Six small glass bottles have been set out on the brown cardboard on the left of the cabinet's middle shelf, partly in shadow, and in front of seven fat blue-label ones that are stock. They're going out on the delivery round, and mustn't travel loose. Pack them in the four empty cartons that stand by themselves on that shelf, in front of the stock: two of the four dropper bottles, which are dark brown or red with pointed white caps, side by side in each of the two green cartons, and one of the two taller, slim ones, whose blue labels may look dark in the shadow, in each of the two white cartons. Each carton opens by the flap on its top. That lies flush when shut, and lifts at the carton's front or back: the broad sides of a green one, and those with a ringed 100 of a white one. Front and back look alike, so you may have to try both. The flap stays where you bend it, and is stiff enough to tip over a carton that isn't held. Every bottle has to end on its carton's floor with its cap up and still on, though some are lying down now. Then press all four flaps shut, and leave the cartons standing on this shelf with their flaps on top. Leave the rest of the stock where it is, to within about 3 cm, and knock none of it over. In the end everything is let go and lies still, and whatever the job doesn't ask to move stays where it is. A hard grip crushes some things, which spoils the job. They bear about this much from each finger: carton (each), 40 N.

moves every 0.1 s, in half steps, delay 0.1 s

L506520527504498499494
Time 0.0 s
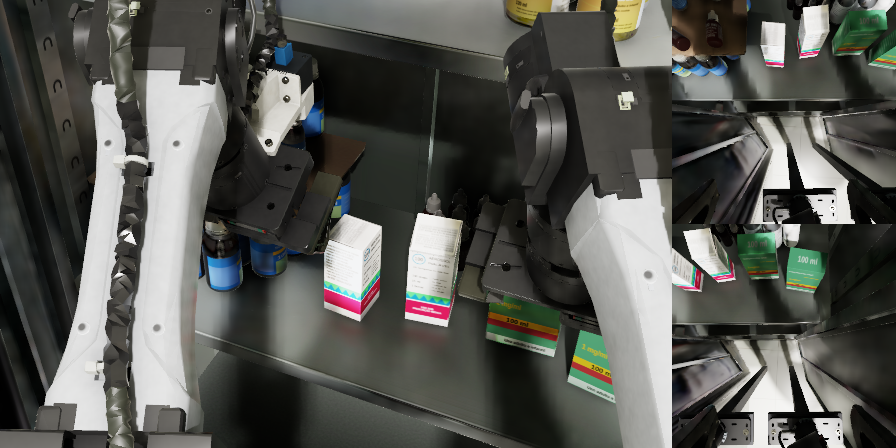C538 R539609356519588544592500460093 L483609380520587544591500459093

L513540555509498496494
L523576583511500493488
L532590603514500491488
L542590618522506489488
L551582630529508485490
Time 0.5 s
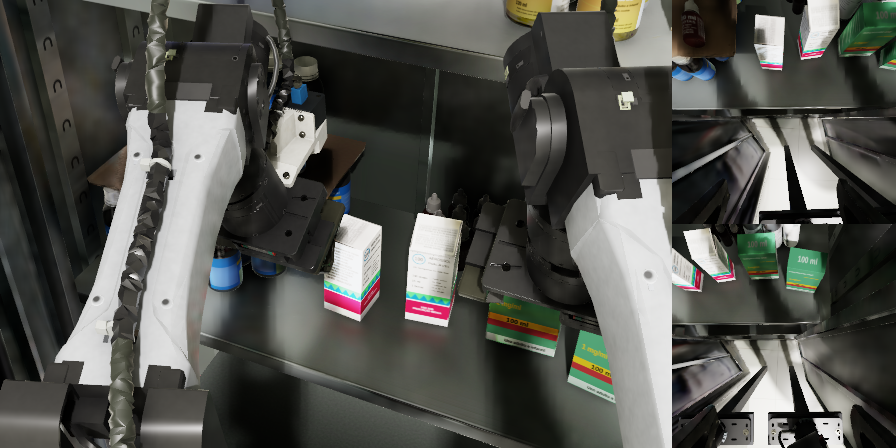C538 R539609356519588544592500460093 L487625390522588542591497458077

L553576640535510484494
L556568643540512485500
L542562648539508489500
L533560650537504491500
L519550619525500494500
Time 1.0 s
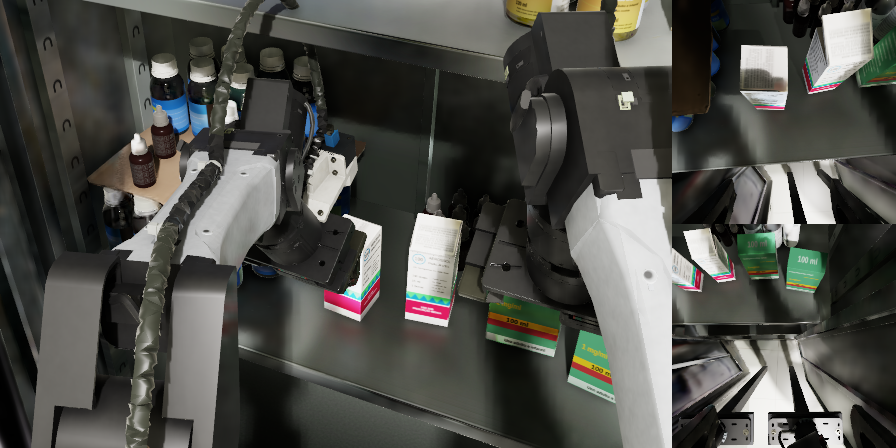C538 R539609356519588544592500460093 L494647412528582550588498453069

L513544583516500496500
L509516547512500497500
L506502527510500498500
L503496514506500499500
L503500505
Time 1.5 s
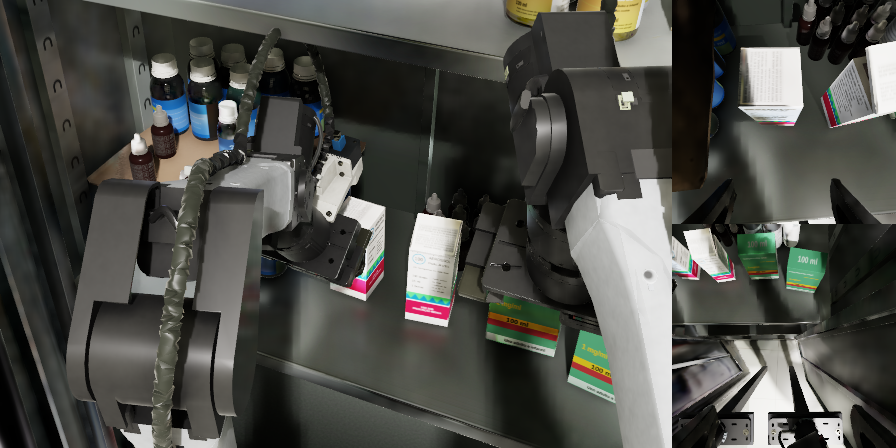C538 R539609356519587544592500460093 L495654424529578555588500453069

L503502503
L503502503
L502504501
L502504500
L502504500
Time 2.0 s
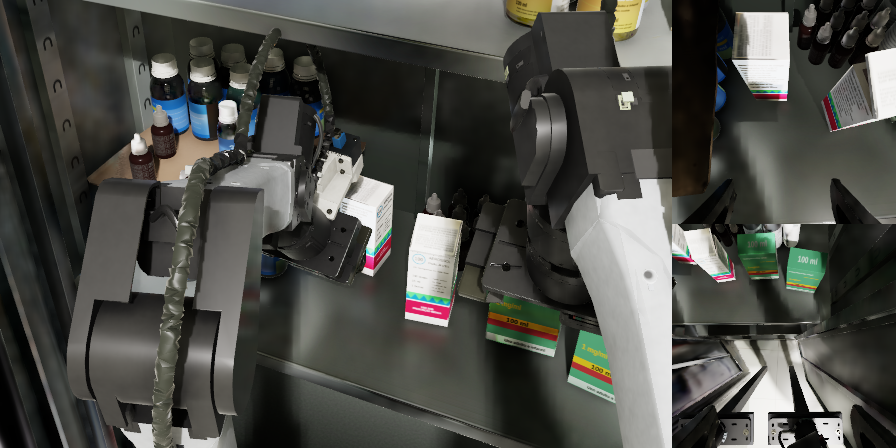C538 R539609356519587544592500460093 L496654425529577556588501453069

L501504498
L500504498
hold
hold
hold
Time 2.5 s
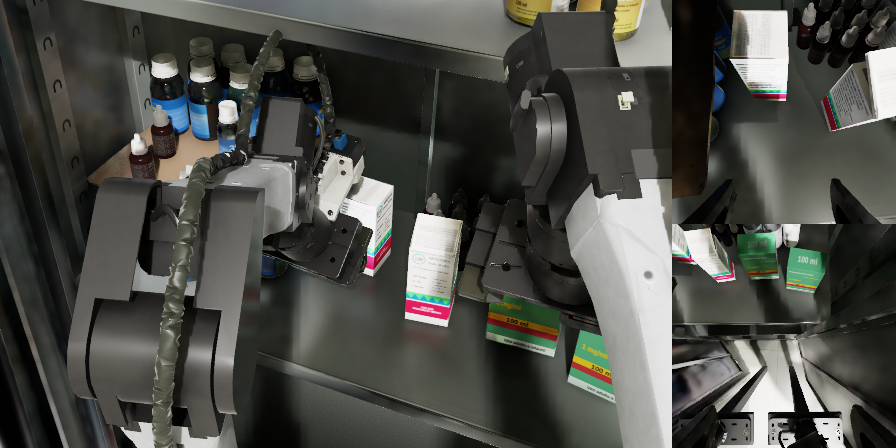C538 R539609356519587544592500460093 L496654425529578556588500453069

L505504521491498504494
L510508545483496506494
L518504568479496509494
L520494576480496511500
L520486579486498509500
L522482585488498509500
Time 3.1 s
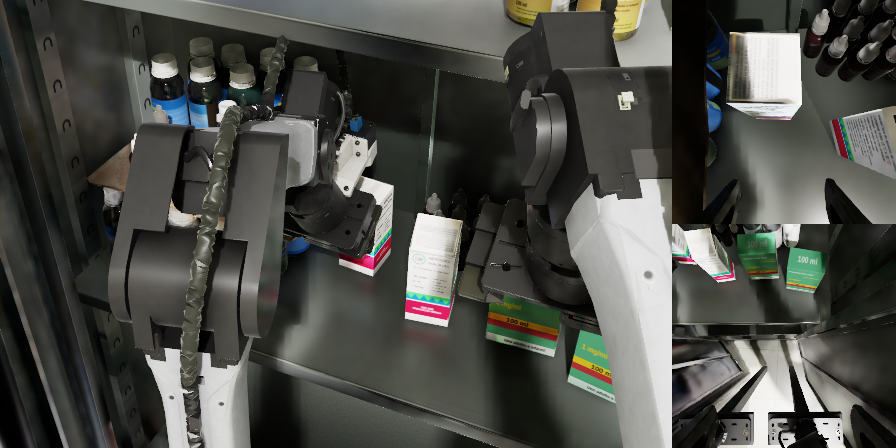C538 R539609356519587544592500460093 L500656437526583548589499453061

L512488551489498507500
L502494518491498506500
L495498489493498504500
L493496489495498503500
L495492495
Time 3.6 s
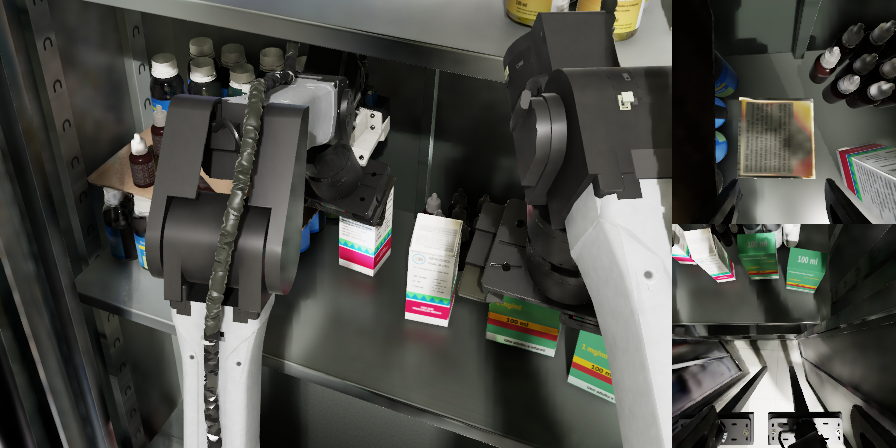C538 R539609356519587544592500460093 L502656447525586545589499453061

L495492495
L495490497
L496490501
L499492502
L499492504
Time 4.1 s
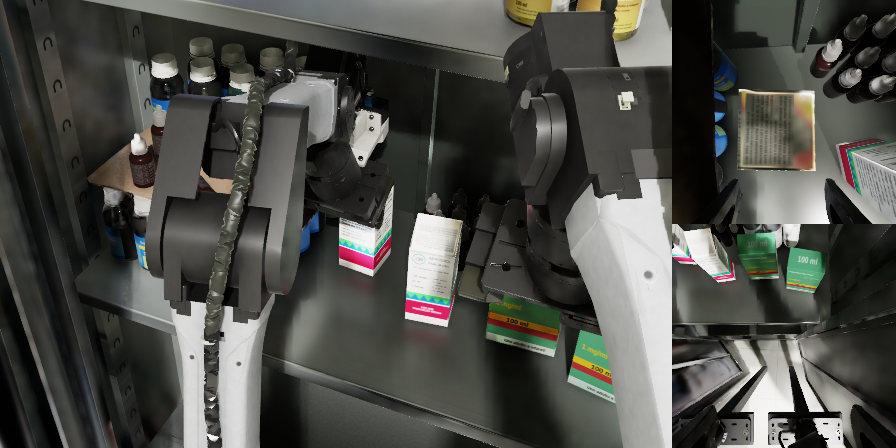C538 R539609356519587544592500460093 L502656445523587543589499454061

L501494504
L501494504
L500496502
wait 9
L506506509496500501500
L510514516493500504500
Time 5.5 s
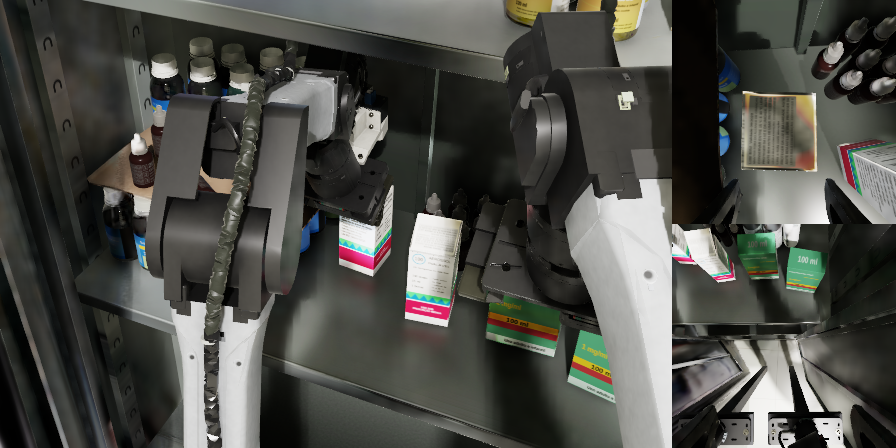C538 R539609356519587544592500460093 L502655446523587544589500454061

L515522527489500505500
L517542527483500506500
L515554519479500509500
L511554512479500509500
L509544510483500508500
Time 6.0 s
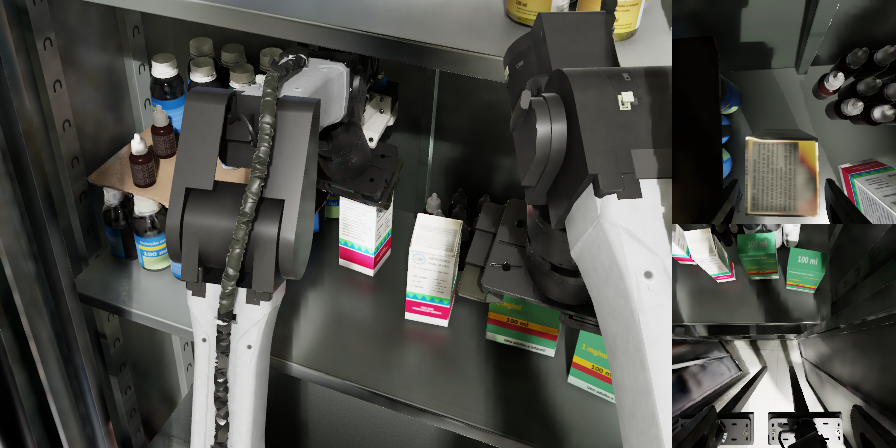C538 R539609356519587544592500460093 L505655453523587543589500454061

L507536511487500505500
L503534503487500505500
L499532496489498505500
L498534490489498505500
L498534490489498505500
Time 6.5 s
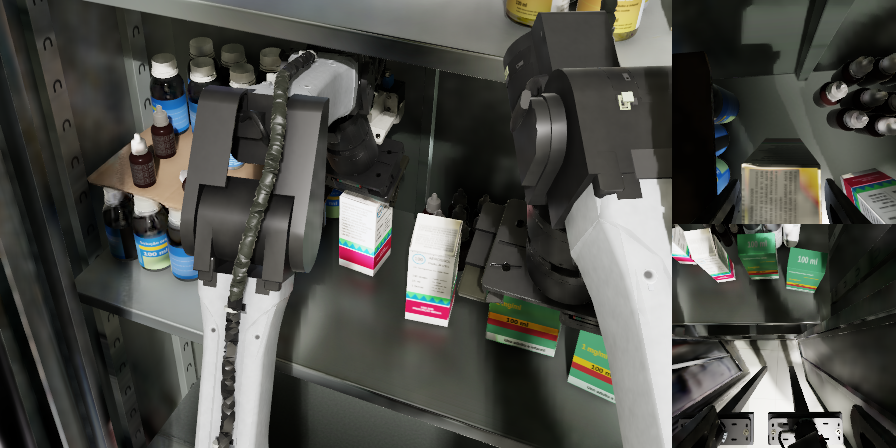C538 R539609356519587544592500460093 L506656456522588542588500453061

L498534490489498505500
L498534490489500505500
L498530490491500504500
L494522493493500504500
L495512497
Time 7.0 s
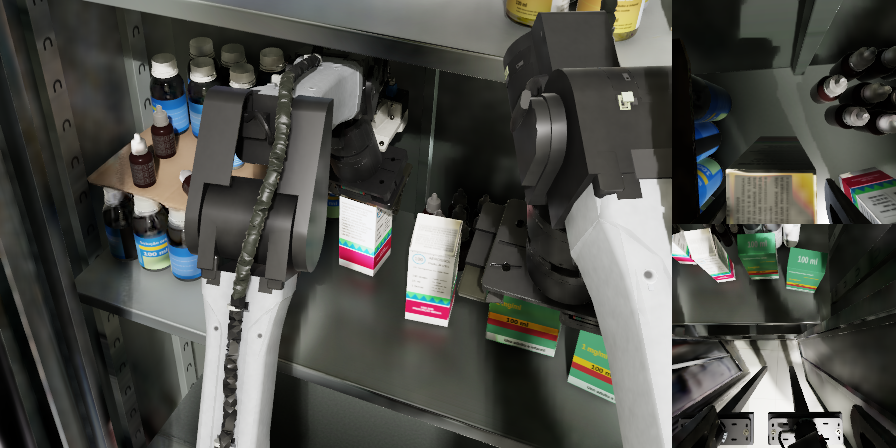C538 R539609356519587544592500460093 L508659455522590538588499453061

L493506497
L495506497
L496506499
L496506499
L496506499
L496504499
L496504499
L496504499
L496504499
L496504499
L496502499
L496502499
L496502499
L496502499
L496502499
L496502499
L496502499500498500494
L494502501500498500494
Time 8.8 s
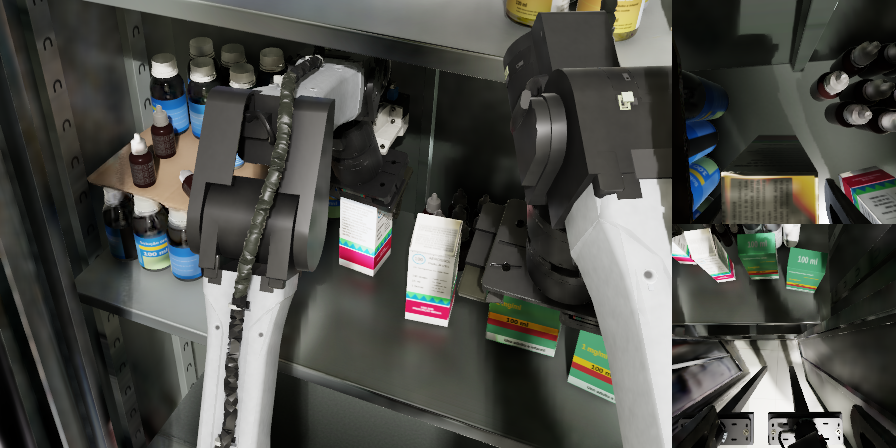C538 R539609356519587544592500460093 L507660455521590537588499453060

L494502501500500500488
L496500501500502498488
L504492489501510498488
L511486475502520500488
L510486457502540500494
